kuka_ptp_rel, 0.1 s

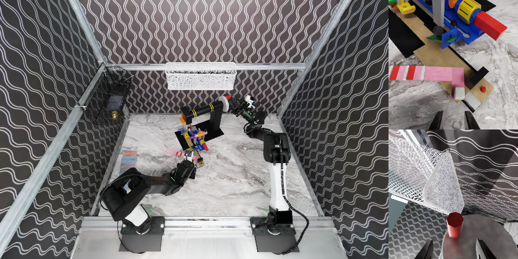R joints 2 145 102 73 -45 102, 621 -166 247, 60 72 35, 34 16 -93, 44. L joints -46 89 27 24 -20 -21, 296 84 60, 76 -29 -58, -29 -95 9, 23. Camera -125 62 900, 63 0 -78, 0 -100 0

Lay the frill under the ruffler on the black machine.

R: GRIP(43.9)
L: PTP_REL {A1 -0.36, A2 0.55, A3 0.32, A4 0.14, A5 -0.24, A6 -0.22}
L: GRIP(21.7)
